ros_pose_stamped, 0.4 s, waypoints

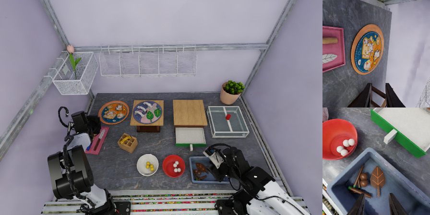R 169 -179 102, 46 44 -77, 69 -73 0, 36. L 433 415 141, 84 0 -55, 55 1 84, 22. Camera -113 52 887, 64 0 -77, -2 -100 -1
right_pose: {position: {x: 0.1686, y: -0.1790, z: 0.1015}, orientation: {x: -0.874, y: -0.348, z: -0.314, w: 0.125}}
right_gripper: {position: 0.0358}
left_pose: {position: {x: 0.4329, y: 0.4151, z: 0.1410}, orientation: {x: 0.619, y: 0.625, z: 0.333, w: 0.339}}
left_gripper: {position: 0.0220}

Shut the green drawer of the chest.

right_pose: {position: {x: 0.2143, y: -0.1531, z: 0.1059}, orientation: {x: -0.909, y: -0.195, z: -0.361, w: 0.068}}
right_gripper: {position: 0.0360}
left_pose: {position: {x: 0.4328, y: 0.4151, z: 0.1405}, orientation: {x: 0.619, y: 0.624, z: 0.334, w: 0.341}}
left_gripper: {position: 0.0224}
